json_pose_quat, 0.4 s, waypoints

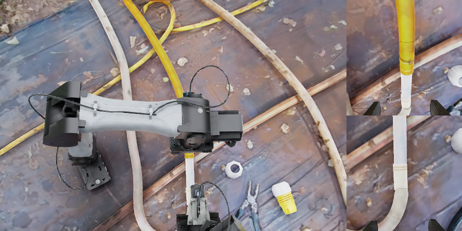R 202 -100 106, 19 41 -89, 91 -42 1, 53. L 269 66 141, 0 1 -100, 91 -41 0, 53. Camera 150 -75 1003, 13 25 -96, 89 -45 0
{"right": {"position": [0.202, -0.100, 0.106], "rotation": [0.123, -0.819, -0.525, -0.198], "gripper": 0.053}, "left": {"position": [0.269, 0.066, 0.141], "rotation": [0.002, -0.840, -0.543, -0.005], "gripper": 0.053}}

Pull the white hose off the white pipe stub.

{"right": {"position": [0.201, -0.090, 0.097], "rotation": [0.134, -0.816, -0.526, -0.197], "gripper": 0.052}, "left": {"position": [0.267, 0.060, 0.126], "rotation": [0.007, -0.838, -0.545, 0.003], "gripper": 0.052}}
